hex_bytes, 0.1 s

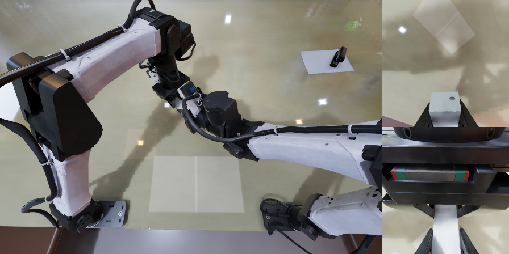R -29 453 270, -64 44 63, 70 0 71, 31. L -55 453 294, 10 99 -11, 70 1 72, 31. Camera 555, -1 91 40, 100 1 0

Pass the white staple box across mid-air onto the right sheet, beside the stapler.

800800800800800800C1B800800800800800800BCC
